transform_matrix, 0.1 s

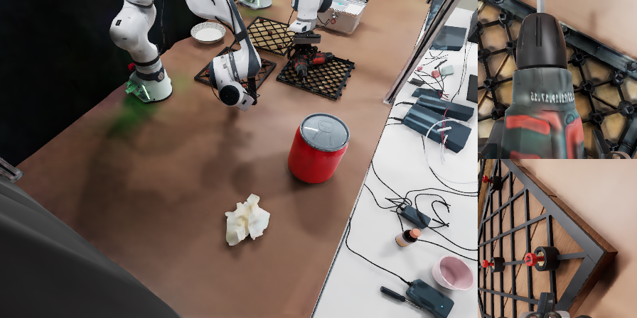R 345 -348 44, -36 70 -61, 42 -47 -78, 0. L 526 -31 44, 13 -23 -97, -86 -52 0, 73. Camera 852 -1149 859, -30 48 -83, 85 52 0
right matrix: 0.835 0.418 -0.359 0.345 0.536 -0.469 0.702 -0.348 0.125 -0.779 -0.615 0.044; gripper: 0.000
left matrix: 0.499 -0.857 0.130 0.526 -0.827 -0.515 -0.226 -0.031 0.260 0.005 -0.966 0.044; gripper: 0.073

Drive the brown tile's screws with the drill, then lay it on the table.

right matrix: 0.833 0.423 -0.357 0.347 0.537 -0.462 0.706 -0.345 0.133 -0.780 -0.612 0.038
left matrix: 0.499 -0.857 0.131 0.527 -0.828 -0.516 -0.219 -0.031 0.255 0.001 -0.967 0.044; gripper: 0.033
